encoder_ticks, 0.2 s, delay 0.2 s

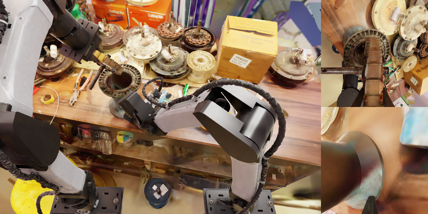R joints 55 110 56 3 16 79, 299 110 22, 58 33 -74, -31 -76 -58, 0. L joints -1 91 108 -85 13 -63, 327 188 288, 35 -22 -91, 78 -46 42, 21. Camera -102 11 686, 55 0 -84, 1 -100 1
2673,3294,2683,2083,2234,2944,0,2038,3081,3273,1075,2191,1335,21

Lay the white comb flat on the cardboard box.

2662,3124,2617,1955,2245,2939,0,2169,2957,3235,1133,2197,1257,0
